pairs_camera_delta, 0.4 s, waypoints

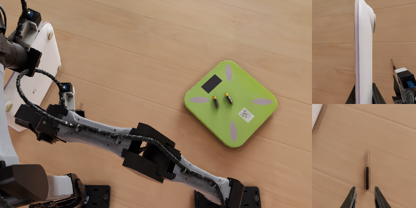R -264 41 832, -6 -13 99, 100 -3 5, 29. L -333 -117 672, -10 -9 99, 92 38 13, 20. Camera 849, 0 -36 -93

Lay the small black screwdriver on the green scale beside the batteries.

R: position x=+1 y=+4 z=+8 rotation rx=+2.4 ry=+3.0 rz=-0.5 grip=+1 | L: grip=-20
